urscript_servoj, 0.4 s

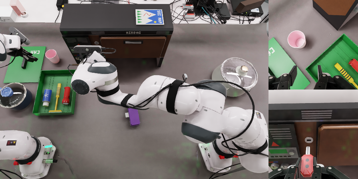R joints 77 45 -16 -68 -51 125 94, 476 179 302, 83 1 -56, 1 -100 0, 28. L joints 1 -11 6 -145 -21 148 65, 505 563 228, 27 -18 -95, -65 -76 -4, 47. Camera -57 0 1049, 39 -4 -92, -3 -100 3
servoj([1.3481, 0.7925, -0.2862, -1.1882, -0.8833, 2.1855, 1.6380]) # right
rq_move(176) # right
servoj([0.0241, -0.1873, 0.1088, -2.5335, -0.3620, 2.5837, 1.1384]) # left
rq_move(119) # left

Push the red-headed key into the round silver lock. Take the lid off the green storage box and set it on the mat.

servoj([1.3312, 0.8028, -0.2839, -1.1674, -0.8690, 2.1898, 1.6169]) # right
rq_move(229) # right
servoj([-0.0795, -0.3470, 0.1722, -2.5995, -0.5428, 2.4768, 1.3928]) # left
rq_move(118) # left
